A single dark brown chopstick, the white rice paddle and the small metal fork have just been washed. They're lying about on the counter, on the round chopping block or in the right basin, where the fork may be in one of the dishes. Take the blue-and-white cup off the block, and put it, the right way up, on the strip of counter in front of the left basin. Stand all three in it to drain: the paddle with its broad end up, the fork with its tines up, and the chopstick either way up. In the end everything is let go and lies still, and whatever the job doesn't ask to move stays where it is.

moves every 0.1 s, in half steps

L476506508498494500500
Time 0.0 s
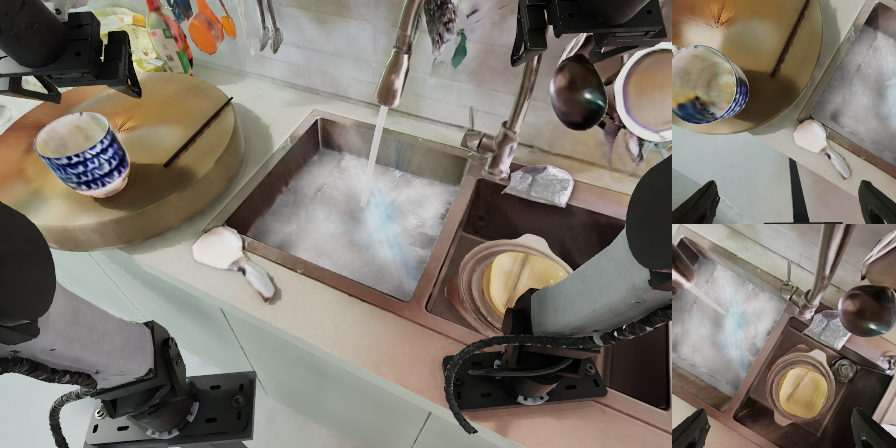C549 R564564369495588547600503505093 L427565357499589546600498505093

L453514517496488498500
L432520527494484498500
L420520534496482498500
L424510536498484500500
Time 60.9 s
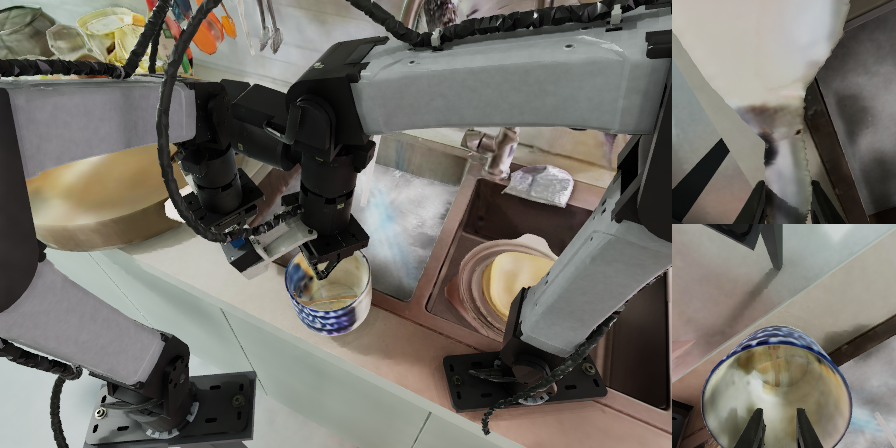C549 R491612322488599492452502588023 L455622348491599513578499563030

R499558490
R499548490
R496544494
R494538498
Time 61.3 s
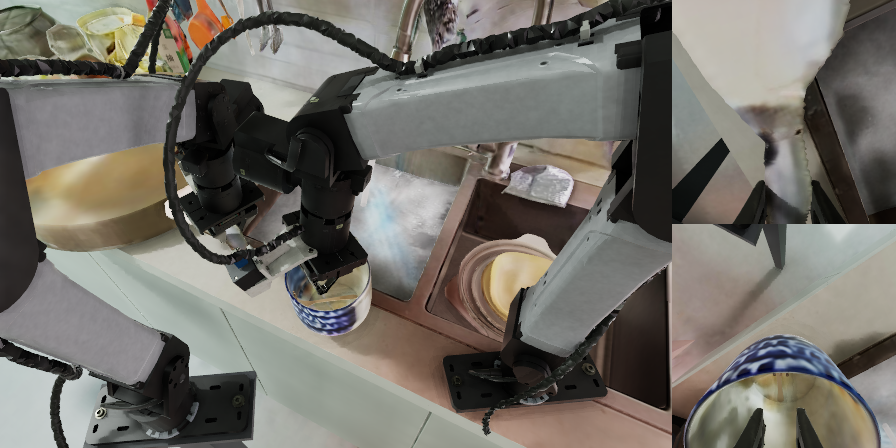C549 R490618320488599491451502587023 L455622348491599513578499563030

R498536498
R500534496
R500530496
R502530496
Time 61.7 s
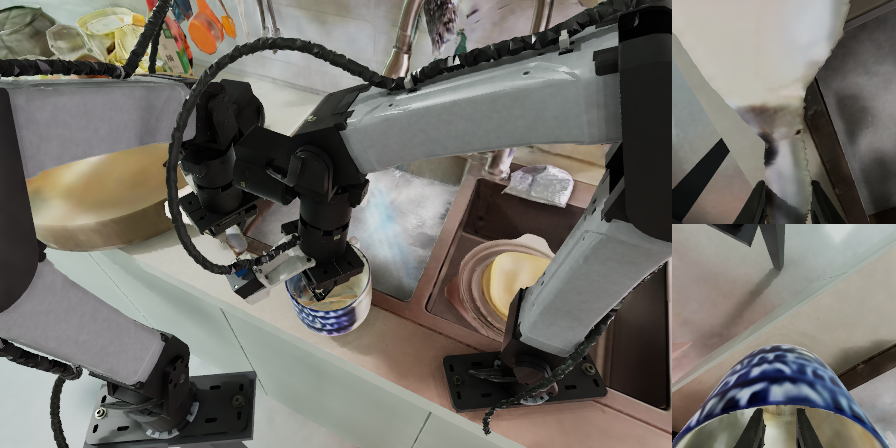C549 R489622320488599491451502587023 L455622348491599513578499563030

R504526498
R504526498
R504526498
R506524496
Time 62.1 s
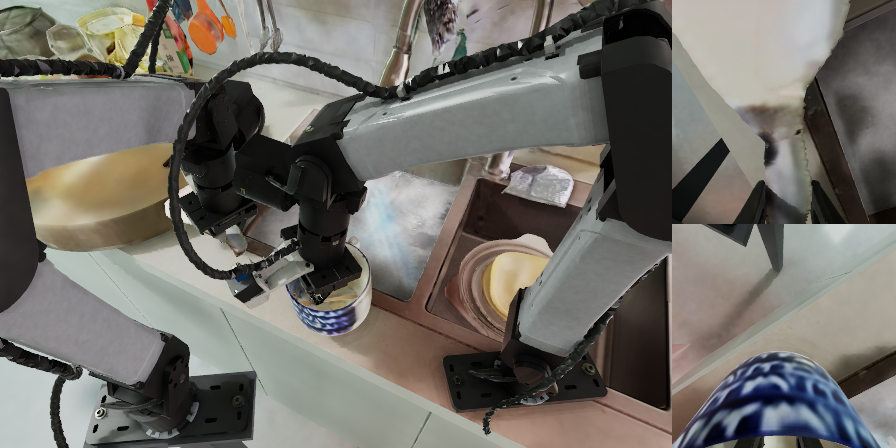C549 R489624320487599491451501587023 L455622348491599513578499563030

R508522495
R508520495
R510516497
R510516495500504496500
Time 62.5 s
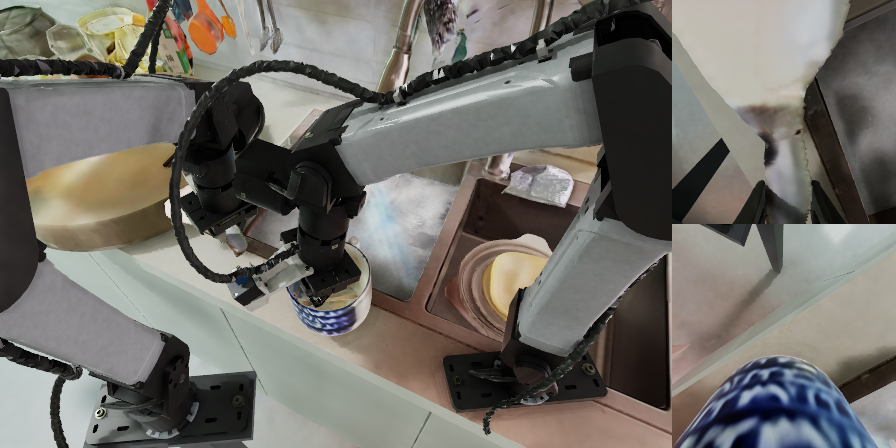C549 R488626320487599492451501587023 L455622348491599513578499563030

R510514495500504496500
R512512495500504496500
R510510495
R512510495500504494500
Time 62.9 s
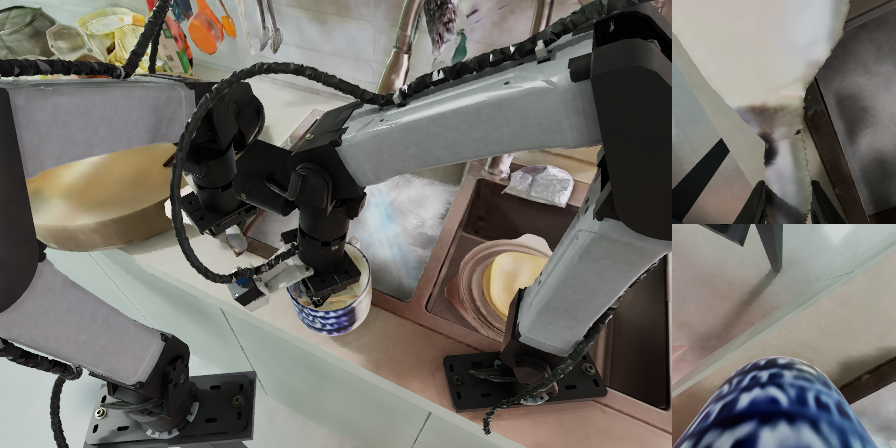C549 R488626320487599492452501588023 L455622348491599513578499563030

R510510495500504494478
R510510495500502496478
R510510495500502496494
R512510495500502496495
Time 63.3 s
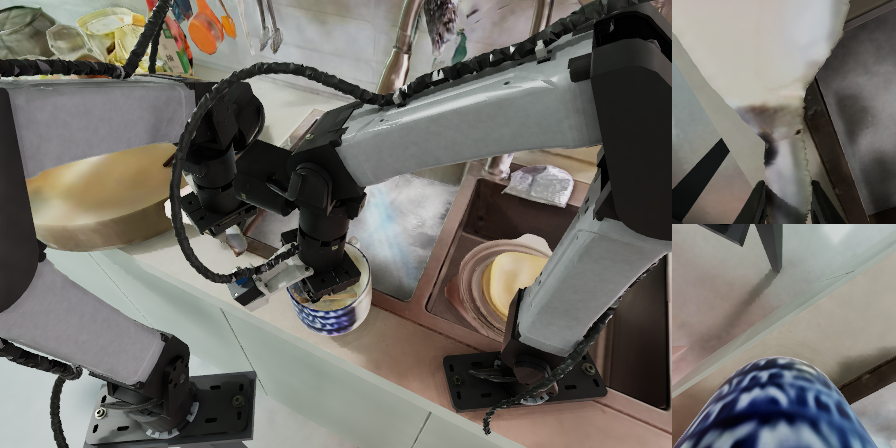C549 R488626320487599492452501588006 L455622348491599513578499563030

R510510495500502496495
R510510495500502496495
R510510495
R510510495
R512510495
R512510495
R510510495
R510510495
R510510495
R510510497
R510506495498502498495
R508502495496502504495
R504498496491502511495
R500492496487502517495
R495488492483500521495
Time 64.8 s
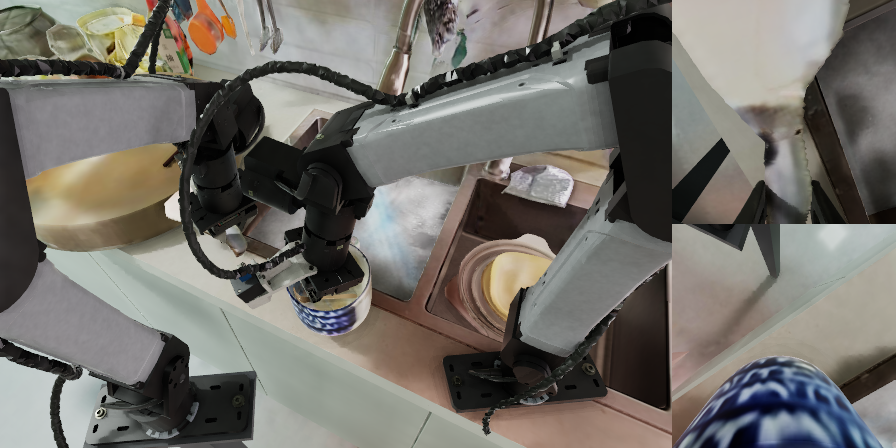C549 R488625320482598491453500588006 L455622348491599512578499563030

R491484491482498523495
R487484489484496523495
R485484487484496523495
R485486487487496521495
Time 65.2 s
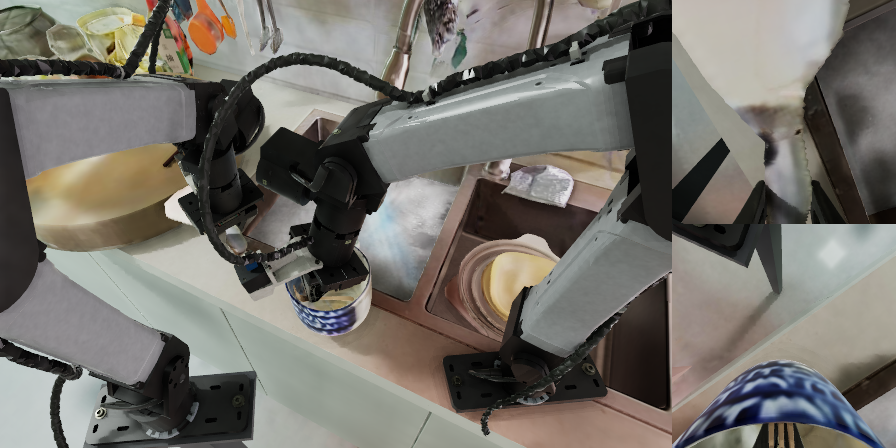C549 R488624320474595484454502589006 L455622348491599512578499563030

R485486489489496521495
R487488491491496517495
R489488493493496515495
R491490493493496511495
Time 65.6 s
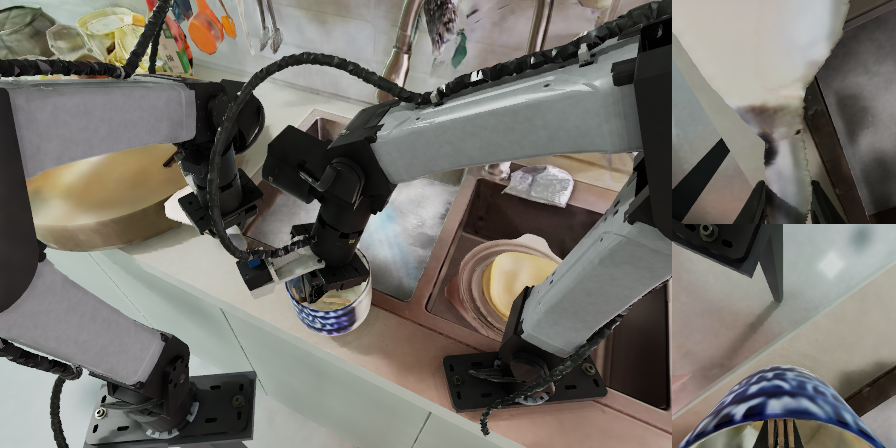C549 R487624319470594482454502589006 L455622348491599512578499563030

R493490492495498508495
R493490492495498508495
R493490492495498508495
R494490494495498508495
R493490492495498508495
R493490492495498508495
R493490492495498508495
R493490492495498508495
R493490492495498508495
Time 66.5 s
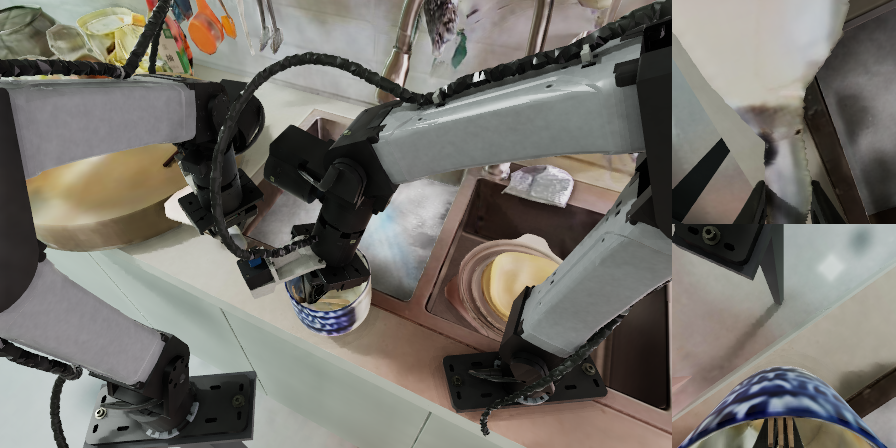C549 R487624318468593481453502588006 L455622348491599512578499563030

R494490494496498506495
R496492496
R496492498
R498494500
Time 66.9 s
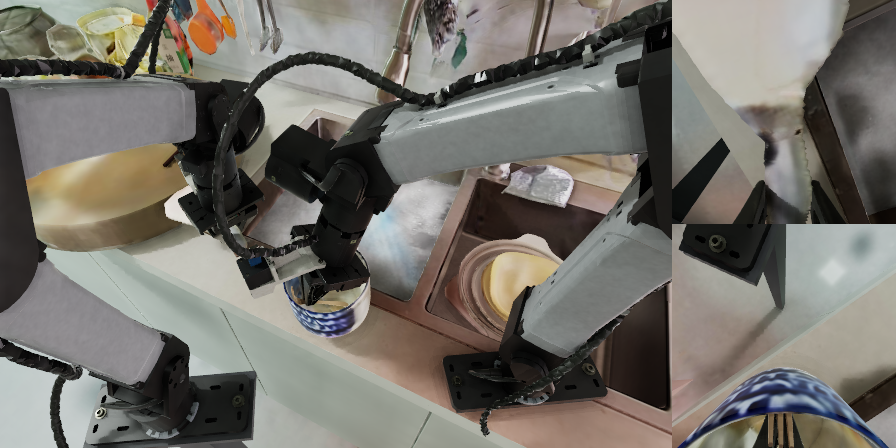C549 R487623318467592479453503588006 L455622348491599512578499563030

R498494500
R498494502
R498494502
R498494502
R498494502
R498494502
R498494502
R498494502
R498496502
R498496502
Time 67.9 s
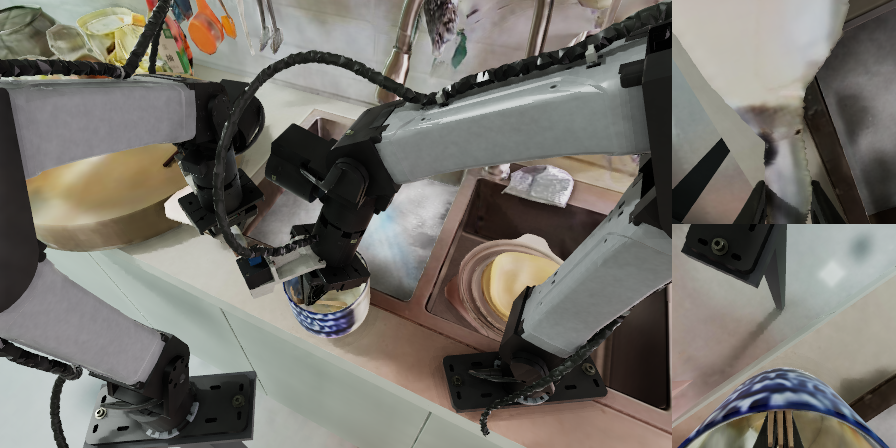C549 R486623318467592479453503588006 L455622348491599512578499563030

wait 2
R498498502500500500514
R498498502500500500514
R498498502500500500511
R498498504
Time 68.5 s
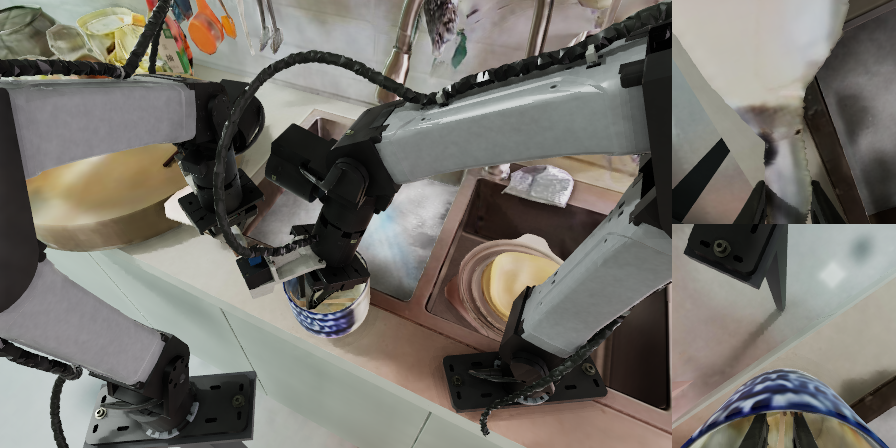C549 R486623317466592479452503588019 L455622348491599512578499563030

R498498504
R498498506
R498498506
R498498504
R504488506
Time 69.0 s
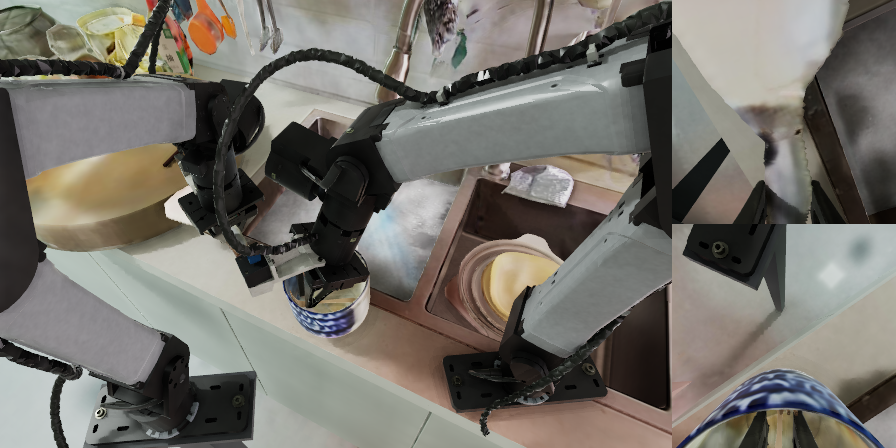C549 R486623318466592479452503588019 L455622348491599512578499563030

R511476507
R519452513 L502490500508504501490
R529436514 L504482502516510505490
R537424515498502502500 L506468504529516508490
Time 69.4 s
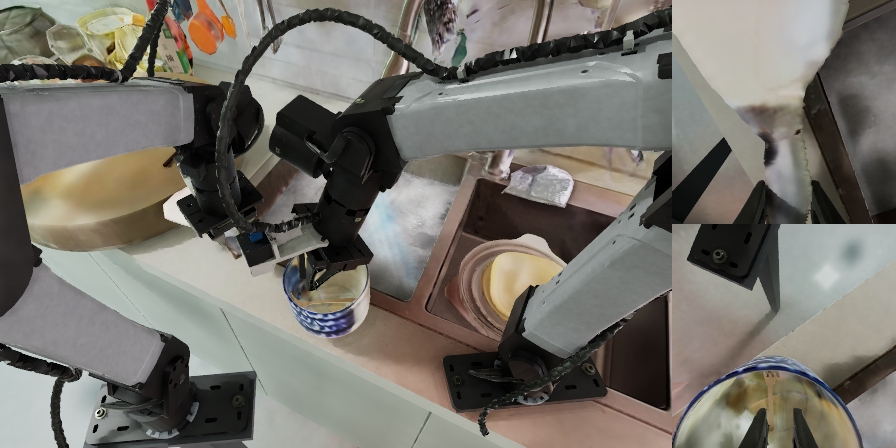C549 R487614321463591481454500589019 L455622347490598515579499562030

R547426513492504503500 L509454509541522511490
R540452501492502499500 L507460514535518510490
R540454503484506505500 L503462516533518512490
R543452509481512511500 L503464520535518514490
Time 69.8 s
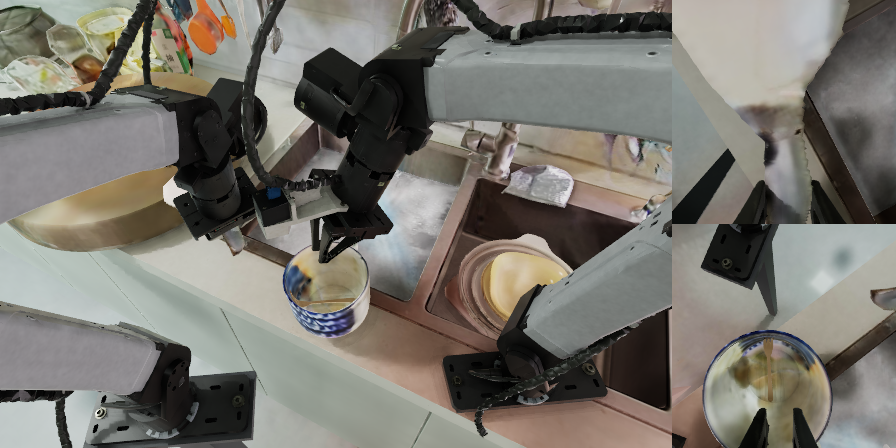C549 R492605325458589480458500591019 L456617347488595530584493554030

R539450513481514513500 L503466516533518512490
R527438516479516522500 L505458518539518513490
R517432517476518526500 L507452520543520513490
R513450511477514520500 L507460518535518512490
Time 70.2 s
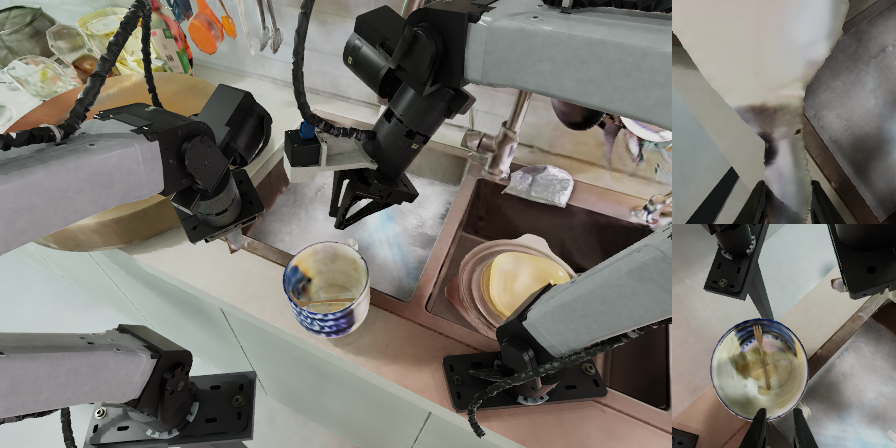C549 R496596330448583479468503595019 L457614347487589543589491545030

R501446516478514522507 L507454520537518511490
R491442521476516526507 L510452521541518513490
R489452519478514522500 L511460519535516512490
R484452527476518522512 L511454519539516511490
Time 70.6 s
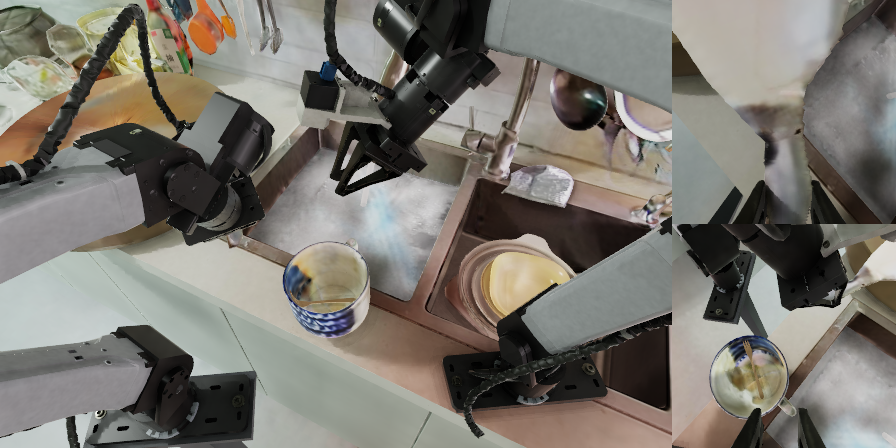C549 R497585337434573480477506597028 L458609347488580559594489534030

R476450530470518524512 L514450521543518511490
R478458526473516520506 L513456519539516509490
R474454534472520522511 L514448521541516509490
R469448538472522524511 L516446523543516511490
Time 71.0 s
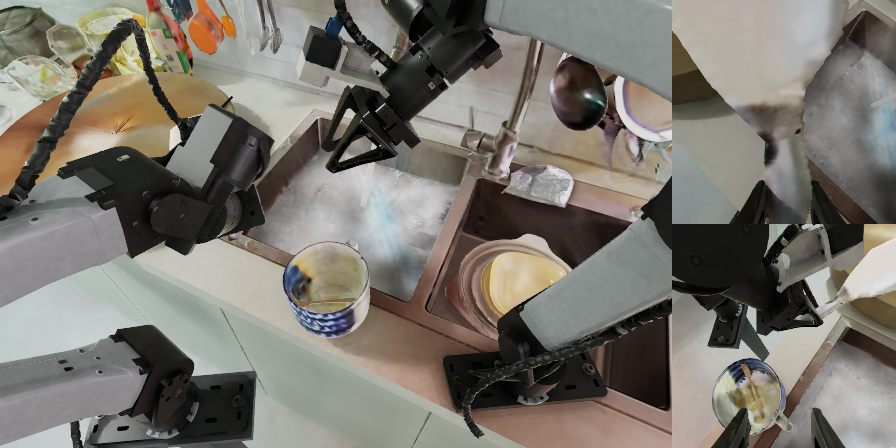C549 R494578342425563480484513598044 L460605348490570571597490523030

R469454538476520522506 L517452519539514507490
R465450545474522524510 L519446517541516507490
R463446549472524526510 L519442519545516509490
R467452546476522524505 L519448517539516507490
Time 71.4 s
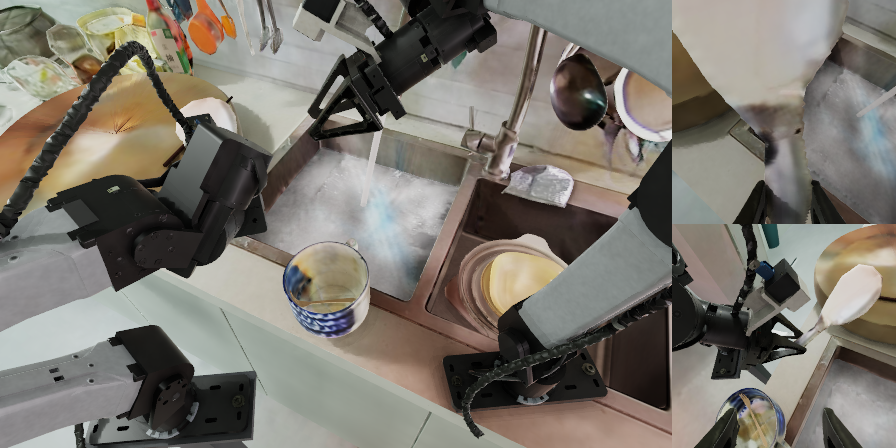C549 R489570348416552483493522597056 L462602348495558581599492512030

R462448551476524526511 L519442517543516507490
R454446555476524528511 L523436516547518507490
R459454549480520524505 L523444514540516505490
R449468544481516519500 L523440514538514503490
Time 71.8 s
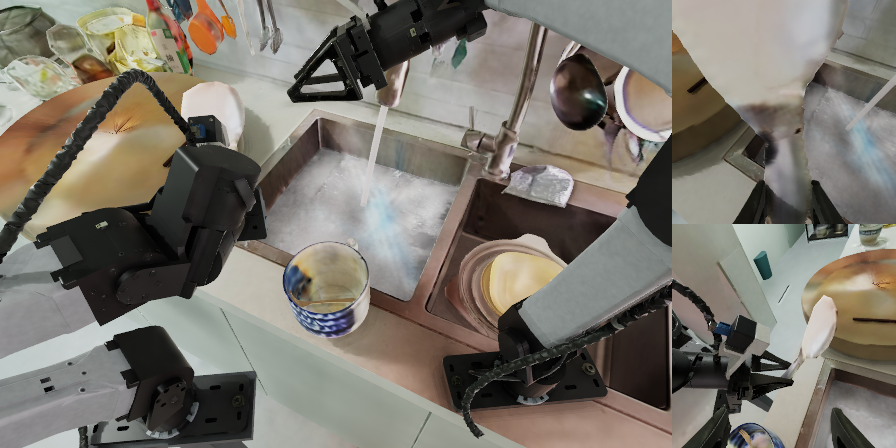C549 R484562355409540489501530595067 L464598349500544590600496502030

R439480539483514517500 L523436514540514503490
R430498529487510513500 L523438510540516503490
R429512521490510507500 L521442509538514501490
R433522521492510503500 L519444509530510498490
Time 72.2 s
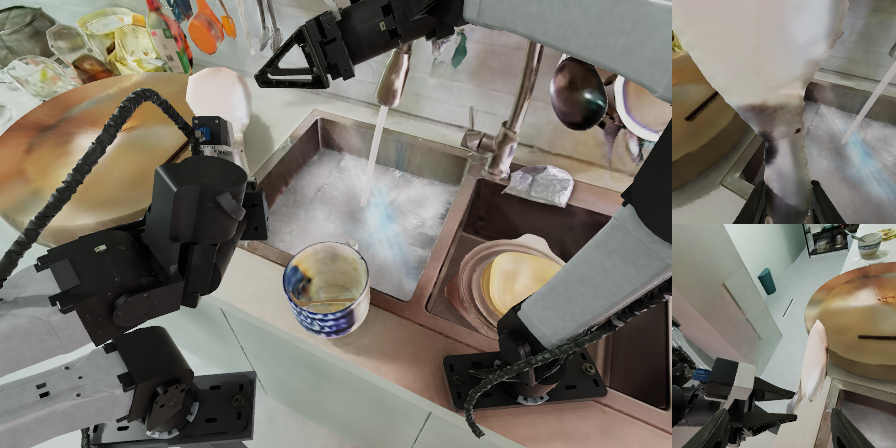C549 R475559356407533488501535594067 L466594350505532595600501494030

R439526520496510500500 L517450507526508496490
R454526523498510498500 L514456505520506495490
R460526523500510498500 L510464503516504493490
R465526521500510498500 L510466503514504493490
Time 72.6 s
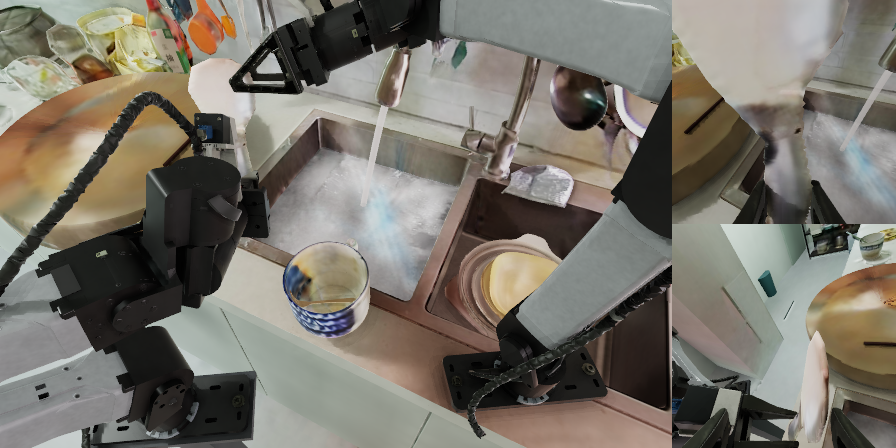C549 R469561356406533489501536593067 L466592350507528596600503492030

R467526518500508498500 L508468503511502491490
R471526518500508496500 L508470503511502491490
R473526518500508496500 L508472501511502491490
R473524516500508496500 L508472501511502491490
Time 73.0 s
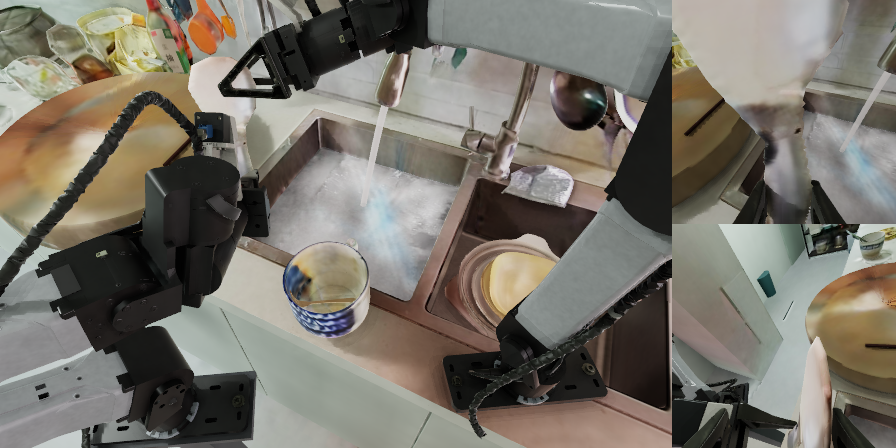C549 R466562356406533489502537593067 L466592350507527596600503492030

R473522516500508498500 L508472501511502491490
R475522516500508498500 L508472501511502491490
R477522518500508498500 L508472501511502491490
R483522517500506498500 L508472501509502491490
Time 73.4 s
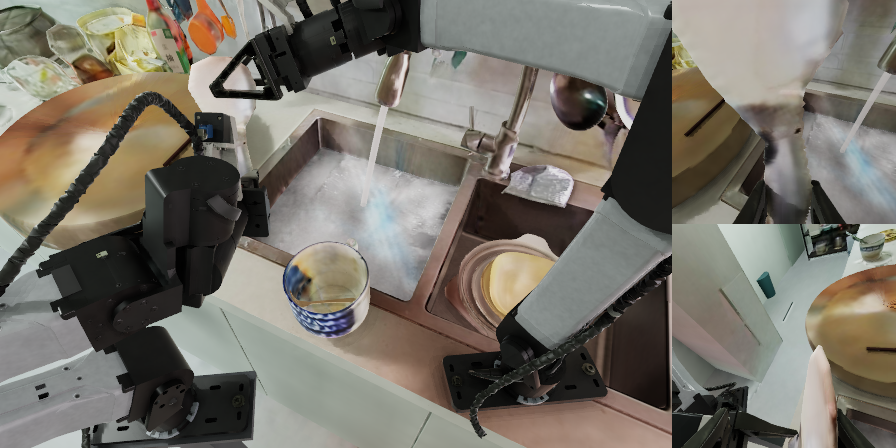C549 R464562356406532489502536593067 L467591350507527596600504492030

R487524517500506496500 L508474501509502491490
R489522515500506496500 L508474501509502491490
R489520515500506496500 L508472501509502491490
R489520515500506498500 L508472501509502491490
R489520513500506498500 L508472501509502491490
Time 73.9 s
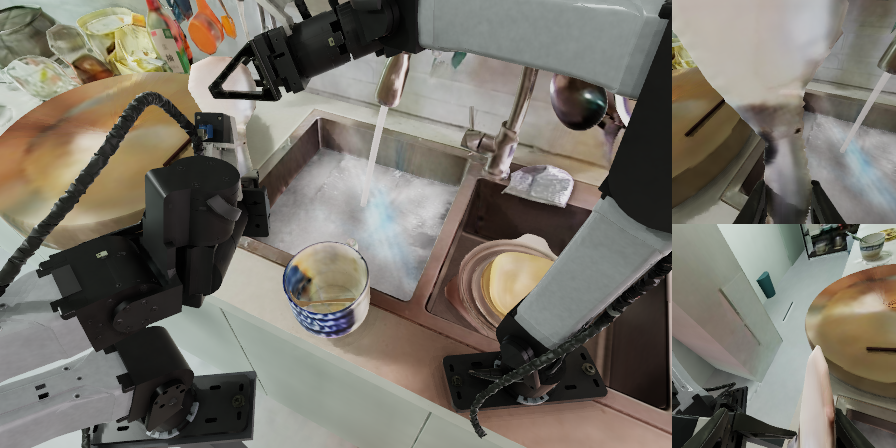C549 R463563357406533489502537593067 L466591350507527596600504492030

R489520513500506498500 L508472501509502491490
R489520513500506496500 L508474501509502491490
R491520513500506496500 L506474502509502491490
R491520513500506496500 L504478502508502493490
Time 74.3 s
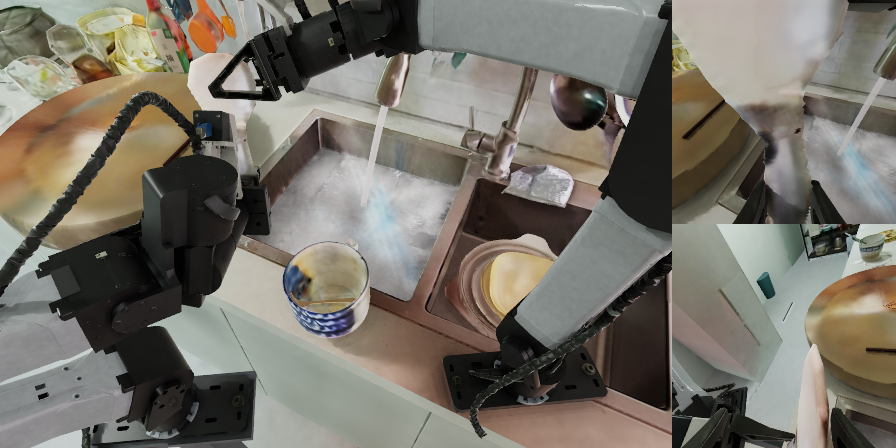C549 R463563357406532489502536593067 L467590350508525597600502492030

R491520513500506496500 L502482502506500494490
R491520513500506496500 L502486502506500496490
R491520513500506496500 L502486502506500496490
R491518511500506496500 L502486502506500496490
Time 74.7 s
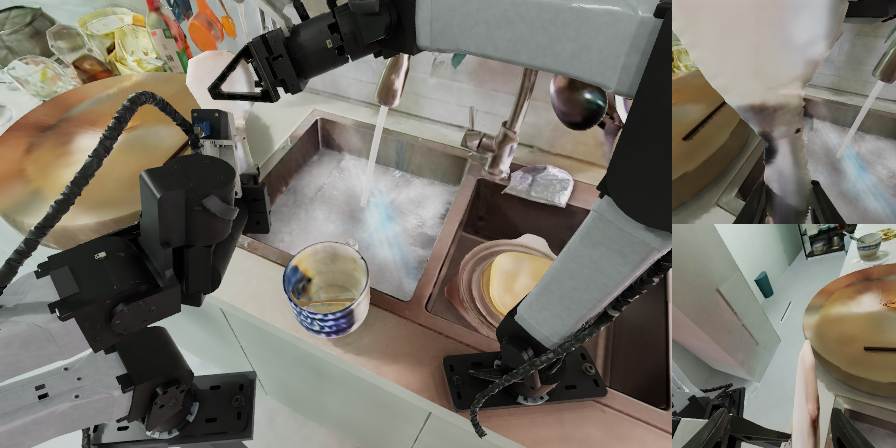C549 R463563357406533490503536593067 L467590350508524597600501492030

R493514509 L502488502
R496506504 L502490502
R498502504 L502490500
L502492500
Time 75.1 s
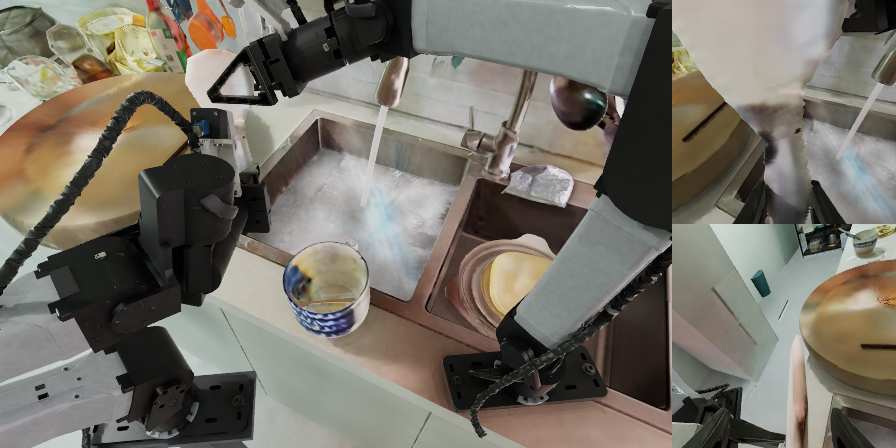C549 R462565358406534492505536593067 L467589350508524597600501492030

L502492500
L502492500
L502492500
L502492500
L502492500
L502496500
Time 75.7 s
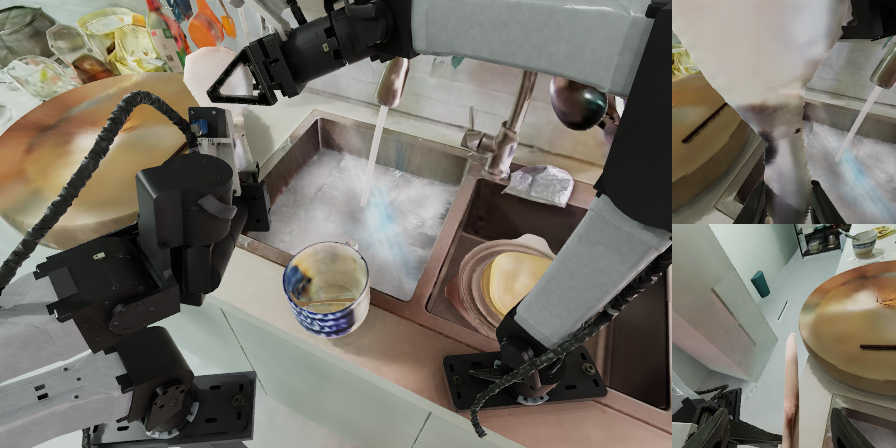C549 R462565358406534492505536593067 L467588350508522597600500492030

hold
hold
hold
hold
R500500500500500500460
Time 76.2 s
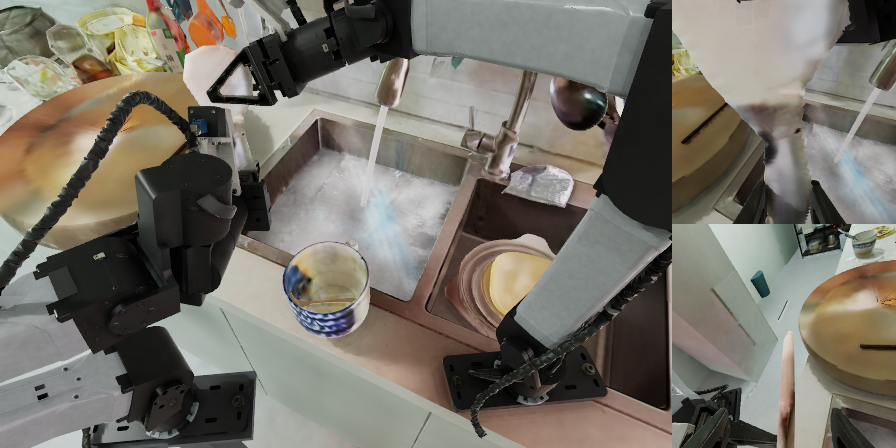C549 R462565358406534492505536593057 L467588350508522597600500492030

R500500500500500500460
R500500500500500500460
R500500500500500500473
R500500500500500500485
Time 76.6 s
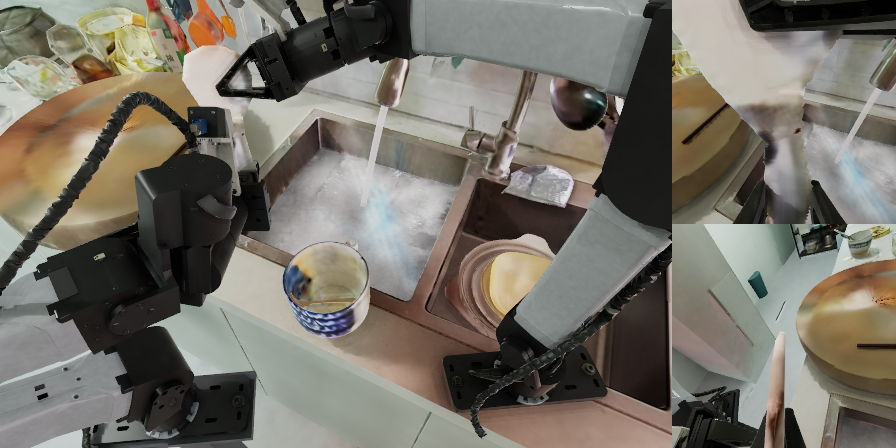C549 R462565359406535494507536593008 L467588350508522597600500492030

R501498492500496502493
R501500492500496502493
R502498494500496502493
R502496494
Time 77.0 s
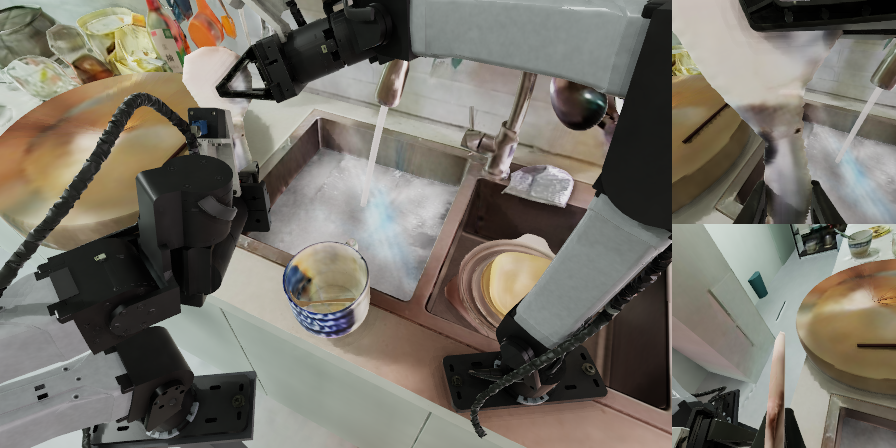C549 R462566359406534494507536593008 L467588350507522597600500492030

R501496492
R501496492
R501496492
R501496492
R502496494
R502496494
R502496494
R501496492
R502496494
R502496494
R502496494
R502496494
R502496494
R502496494
R502496494
R502496494
R502496494
R502496494
R502496494
R502496494
R502496494
R502496494
R502496494
R502498494
R500498494 L500498500500500500526
R500498494 L500498500500500500526
R500498496 L500498500500500500523
R501500512500510496494
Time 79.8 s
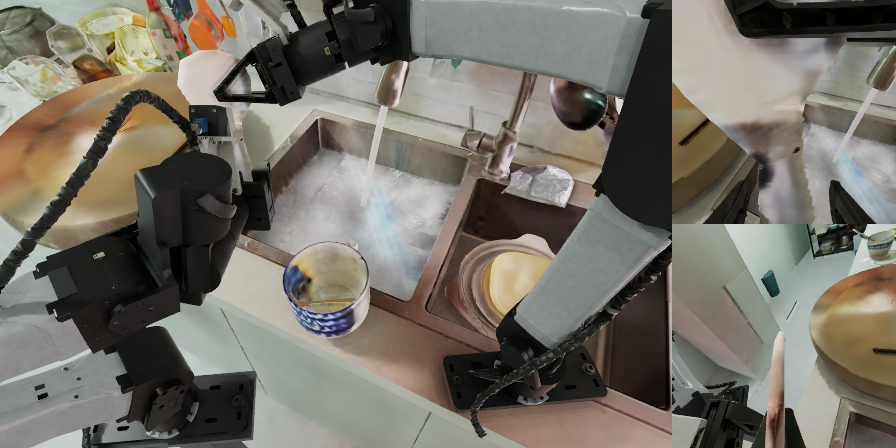C549 R462565356406532486499536593008 L468588350509522597600500491055

R499502520500514494494 L496504500
R500504524500516494494 L496504500
R498502526500518494494 L496504500
R498502528500520494494 L498504500
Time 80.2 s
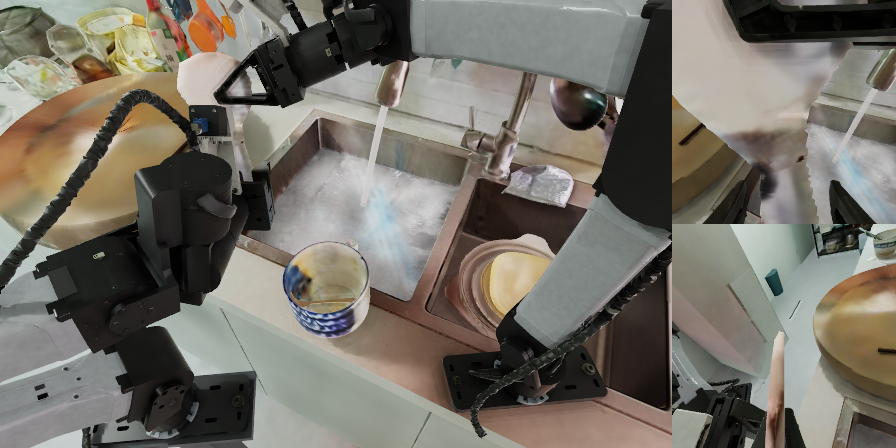C549 R462565354406532484496537593008 L468588350509522597600500491055

R498502530500520494494 L496500478
R498502530500520494494 L495494456
R498502530500520494494 L482490449494498502500
R498502530500520494494 L463494457488492505500
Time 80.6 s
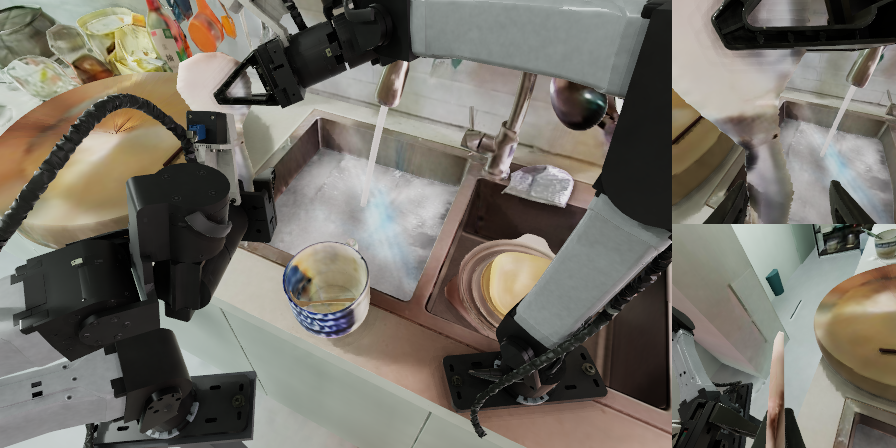C549 R462565354407531483496537593008 L471586345515522596599499484055

R511502519504520496494 L450510498481490511500
R525504508506520498494 L450526530477492514500
R545504489512518499494 L454538559473498516493
R558502474514516503494 L475538570471510516493
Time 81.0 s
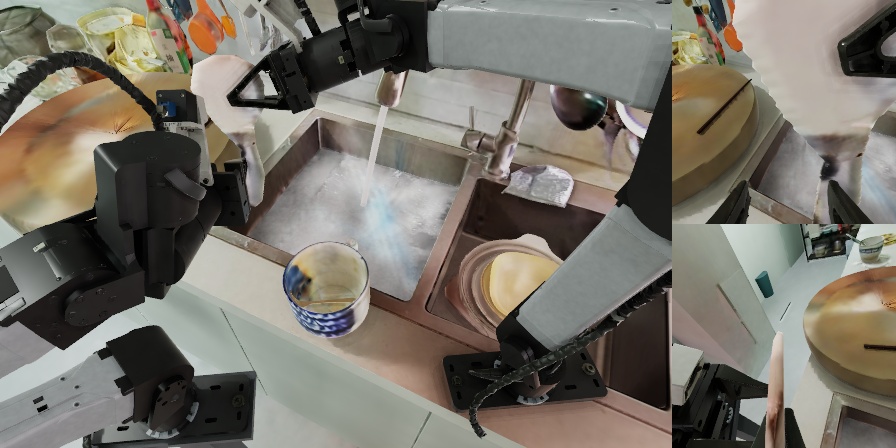C549 R467566354406532490501532595008 L460586349505532595600500494051

R544498465504508502494 L494534551477514516500
R536494469506506504494 L510524553479524512500
R531500484506506502494 L510508559482526505500
R539512479508506501494 L497510576480522507500
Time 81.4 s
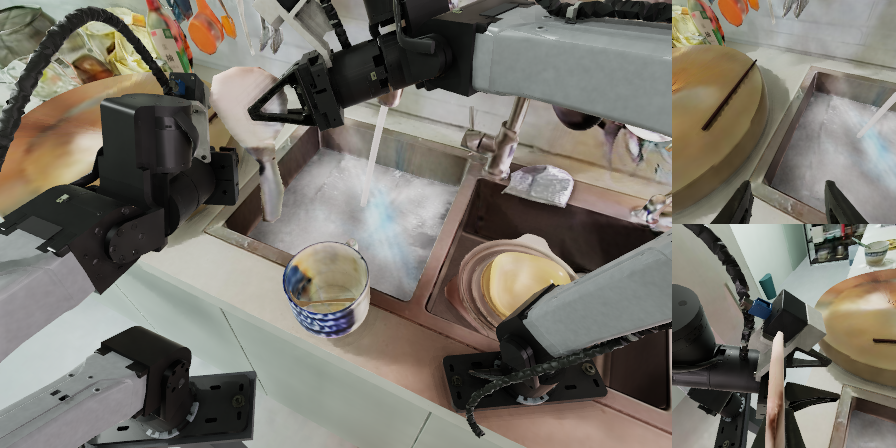C549 R474565345405529490499530595008 L456591359504547588600505492049

R543508479510508501494 L494512583478522508492
R545506481512510503494 L494508583480522507492
R543506481512508501494 L490502585482520507500
R529508492508508499494 L496498560490518505500
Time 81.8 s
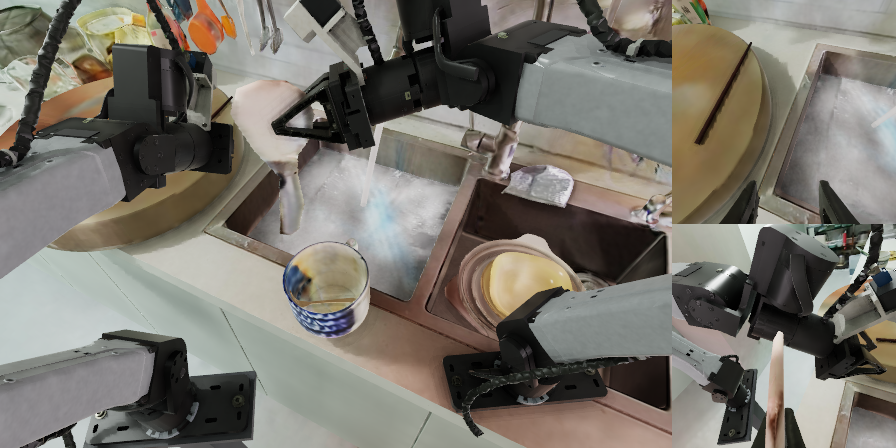C549 R481565339404527490497525597008 L452595371506560580599507487042

R528512494508508499494 L492500559490516507495
R531520492506510498494 L486506561486514507495
R541522485506510498494 L475514576479512510500
R531514492506510498494 L480518554482510507500
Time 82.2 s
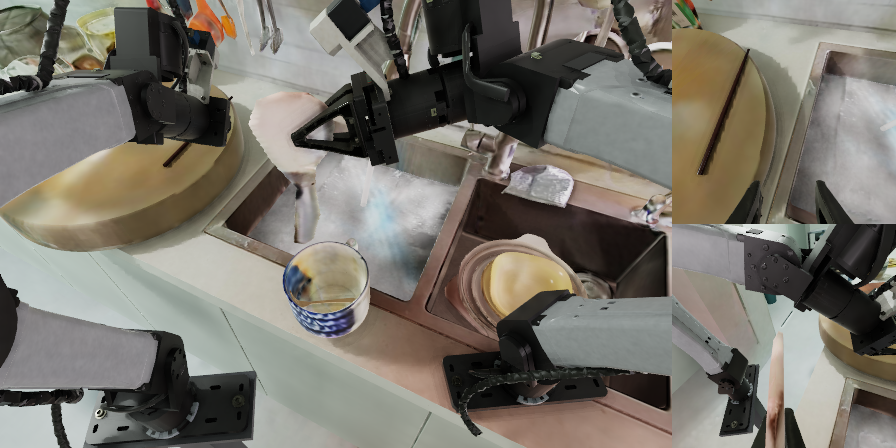C549 R487565334403524491496520598008 L449595385509567574598509481037

R522526498504510498494 L482522549480510507494
R515544507500510496494 L480526552477510510494
R513556509500510496494 L473530568473510510500
R509538515504510498494 L477530548479508510500
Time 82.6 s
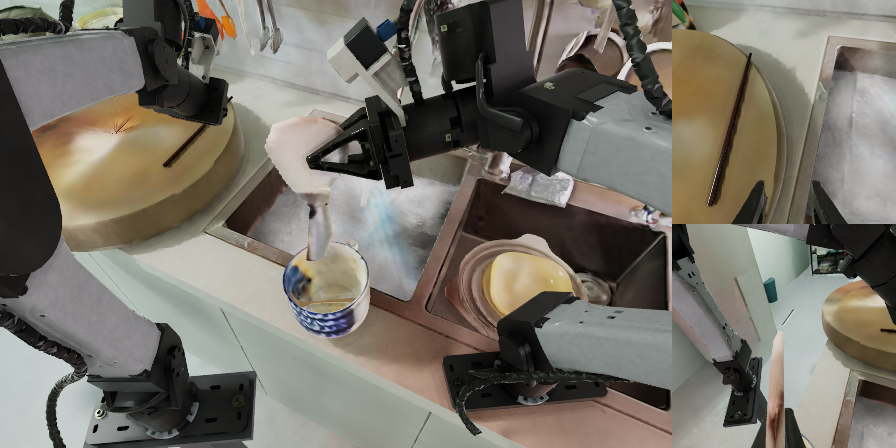C549 R490571331404525491496521598008 L446597396508574567597510477032

R503532518506510500494 L475536540474508508500
R500536522506510500494 L475536542473508508500
R500548522504510498494 L468536562471508510500
R498554524504512498494 L466548561469508510500
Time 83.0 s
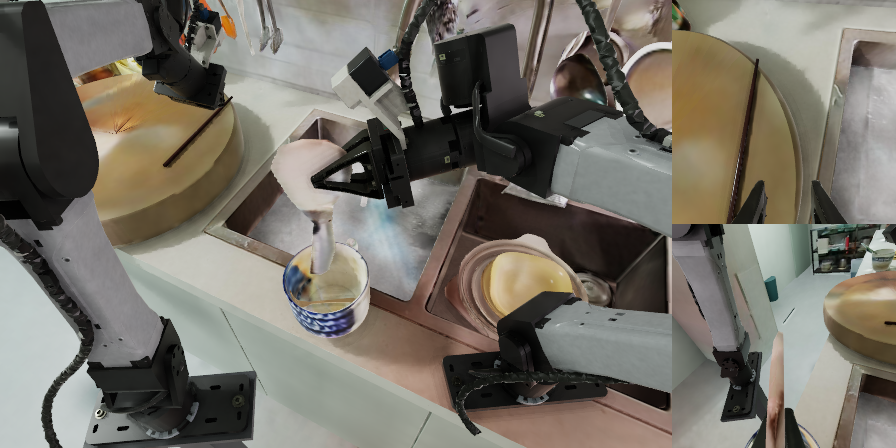C549 R490577330404525490495521598008 L442599408507580559596512473032

R498554524506512498494 L468556554465508511500
R498548524506512500494 L471556538467508508500
R498548526508512499494 L472556532467508508500
R496546526508512499494 L474556524467506508500
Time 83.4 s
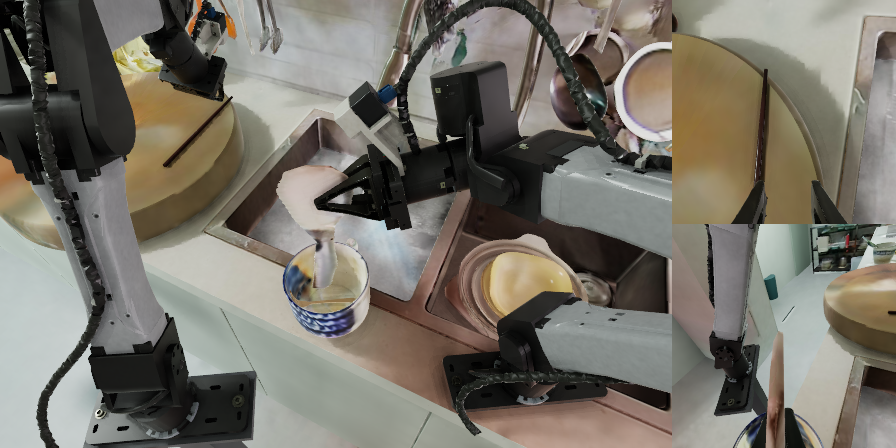C549 R491585330404524490495520598008 L439604420506587549594512468032

R496546528506512498494 L474554522469506508500
R496530528506512498494 L480548501474504508500
R496528526506512498494 L479546491474502508500
R498530526506512500494 L479540493476502508500
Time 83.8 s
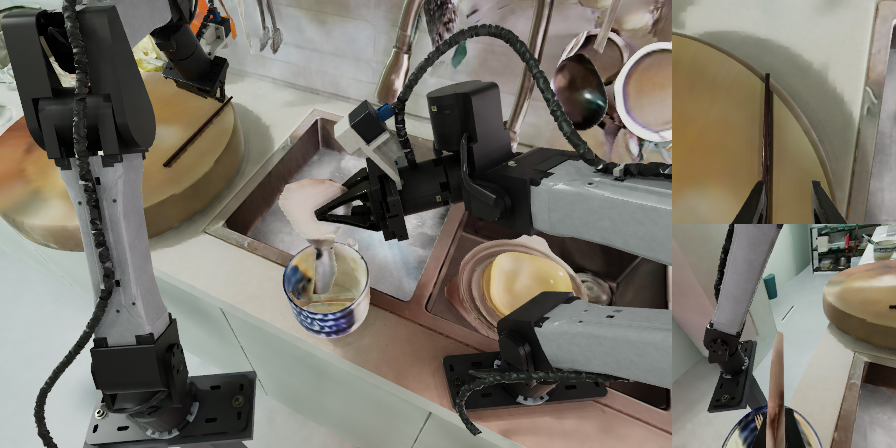C549 R490590330403524490495519598008 L437608424506591542593511464032

R498536524504512498494 L478536506480502507500
R498532524504512498494 L480540497482500507500
R498522524504512498494 L481542489480500505500
R498522524504512498494 L481538489482500505500
